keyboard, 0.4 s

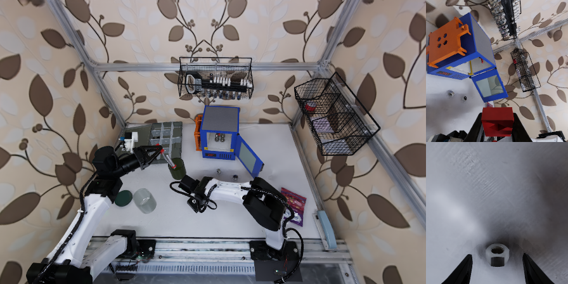R -82 868 323, -16 97 16, 69 -1 72, 56. L -222 574 424, 78 11 61, 32 -92 -24, 28. Camera 895, -1 78 63, 100 2 0

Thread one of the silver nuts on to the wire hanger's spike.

R> a1 f5 L> x28
